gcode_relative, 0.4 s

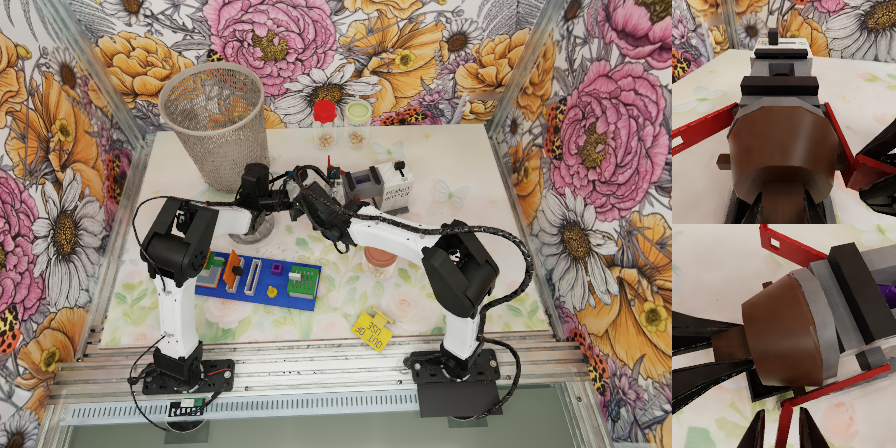R 368 -39 119, 69 -4 -72, -5 -100 1, 23. L 420 -6 108, 23 -95 -22, -97 -23 -1, 22. Camera -155 -19 937, 51 -2 -86, -4 -100 0

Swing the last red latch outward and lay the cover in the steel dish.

T1 G91 G1 X0.4 Y0.4 Z0.5 A0.0 B0.0 C0.0 S22.2
T2 G91 G1 X0.0 Y0.0 Z0.0 A0.0 B0.0 C0.0 S14.4
